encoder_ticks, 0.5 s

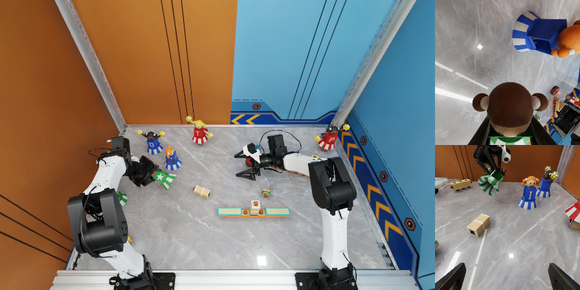R joints 15 126 82 -3 -69 -46, 424 -25 98, -2 97 -26, 100 2 1, 93. L joints 14 96 71 -48 30 -40, 367 310 116, 36 -43 -83, 65 -52 55, 40. Camera -122 63 883, 64 0 -77, 0 -100 0
2220,3486,2980,2017,1258,1519,93,2208,3139,2852,1497,2394,1596,40

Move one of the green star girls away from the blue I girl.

2220,3486,2980,2017,1258,1519,93,2227,3011,2712,1712,2317,1808,0
